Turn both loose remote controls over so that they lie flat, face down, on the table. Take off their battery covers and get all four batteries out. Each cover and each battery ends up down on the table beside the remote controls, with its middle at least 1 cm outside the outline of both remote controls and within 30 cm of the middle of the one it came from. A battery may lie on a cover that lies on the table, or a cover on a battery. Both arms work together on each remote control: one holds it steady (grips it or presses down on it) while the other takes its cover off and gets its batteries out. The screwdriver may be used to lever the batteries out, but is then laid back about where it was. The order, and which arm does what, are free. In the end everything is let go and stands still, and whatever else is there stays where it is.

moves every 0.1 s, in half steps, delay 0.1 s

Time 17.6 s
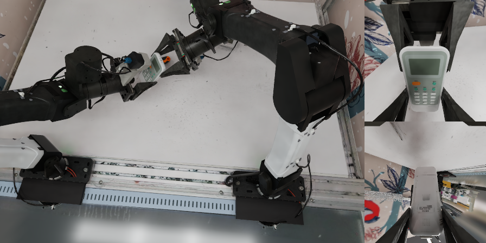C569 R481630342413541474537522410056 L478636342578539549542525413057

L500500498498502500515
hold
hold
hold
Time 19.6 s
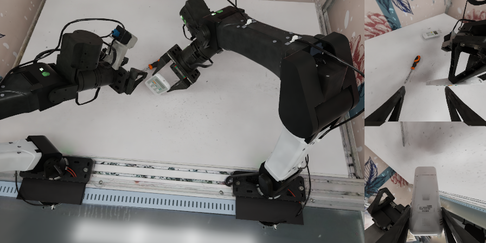C569 R484640335429567479565550443056 L468632347552561559578495437073

R514514503563478484490 L478522520462446506500
R513510507563476484490 L478524518460446506500
R513510509563476484490 L477526516461446508500
R511510513563478484490 L479526512461446508500
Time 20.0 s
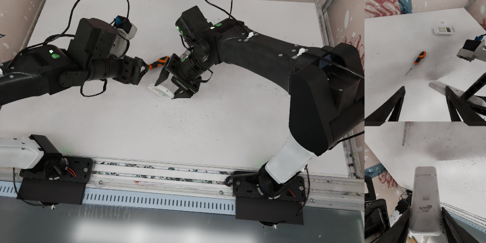C569 R485644331437577488575556464056 L467633351539572557590485458073

R511510513563478486490 L481528508463446508500
R510506515565478486490 L478530504463448510500
R510504517565478486490 L478532502461448510500
R508500519565478488490 L480532500461448512500
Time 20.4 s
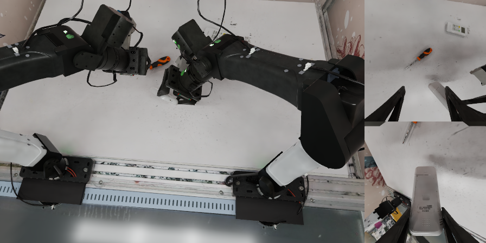C569 R487648328445583498583555488056 L467636353527582550596480482073

R506500522565480488490 L482534498461448512500
R506500524567480487490 L479536494461446512500
R504498524567480487490 L479538490459446512500
R503494526567480487490 L481538488459448512500
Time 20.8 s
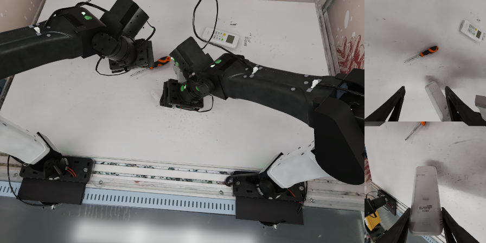C569 R490653325451586513587547515056 L468639355515591538597480511073

R501492530567480489490 L482538484457450512500
R501490530567482489490 L484538481457450512500
R501488530567482491490 L482538480455450512500
R499486528569482491490 L478538480455448512500
